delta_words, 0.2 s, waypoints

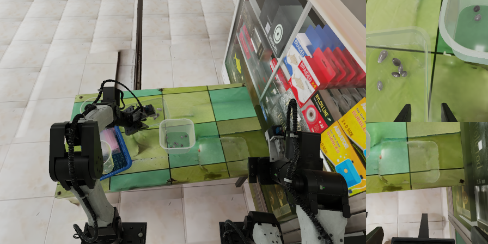R 251 594 238, -1 86 51, 100 -2 4, 93. L -143 762 487, 57 75 33, 29 19 -94, 31. Camera 825, 2 84 55, 100 -2 0

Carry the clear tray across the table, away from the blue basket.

R up 1 away 1 tipnear 1 cw 1 close 1 L right 11 down 31 away 10 tipaway 0 open 1
